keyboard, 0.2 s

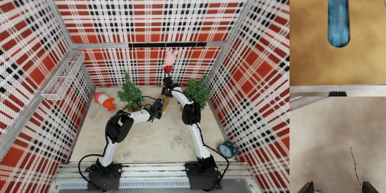R 204 819 727, 5 85 53, 95 12 -28, 56. L 105 830 529, 32 76 57, 90 -5 -44, 0. Camera 879, 0 76 65, 100 0 0

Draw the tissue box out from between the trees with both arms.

R> a4 s9 k1 q1 j1 x1 L> a4 r1 s13 j1
